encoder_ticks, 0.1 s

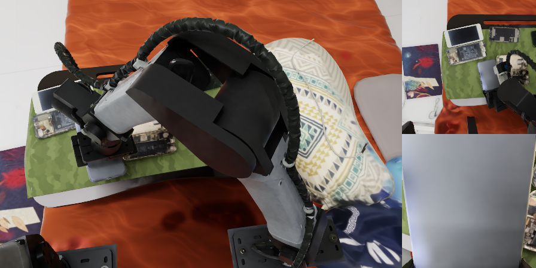R joints 53 125 70 -18 -6 40, 246 145 65, 9 30 -95, 25 -93 -27, 80. L joints 15 80 98 -84 8 10, 284 260 414, 42 -4 -91, 4 -100 6, 93. Camera -14 -4 689, 42 -12 -90, -13 -99 7
2646,3468,2845,1840,1975,2500,80,2218,2961,3158,1095,2143,2164,93

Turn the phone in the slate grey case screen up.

2563,3391,2726,2076,1826,2315,38,2275,3098,3158,1083,2264,2052,93
